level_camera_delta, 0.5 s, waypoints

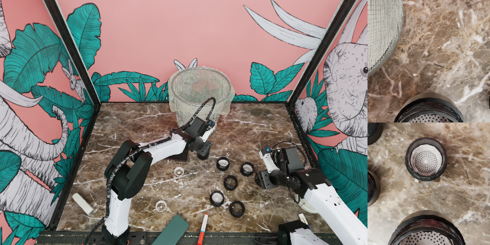R 320 764 357, -11 89 45, 97 0 24, 53. L 92 797 530, 39 80 45, 76 0 -65, 52. Camera 890, 0 77 64, 100 0 0

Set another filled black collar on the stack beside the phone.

R500500500500500500459 L494509494499500501460
